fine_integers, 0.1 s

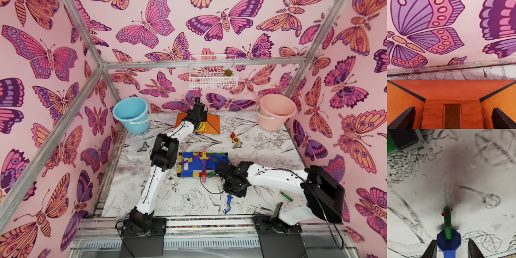R 138 -120 49, 3 -3 -100, -38 -92 1, 29. L 633 38 114, 86 -9 -50, -10 -99 -1, 77. Camera -118 65 872, 63 0 -78, -2 -100 -2
13841,-11988,4893,30617,-6122,549,2932,63348,3779,11374,26773,-1460,15469,7694

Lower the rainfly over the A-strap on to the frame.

14285,-11585,3284,30772,-5968,637,2944,63348,3779,11377,26775,-1461,15463,7721
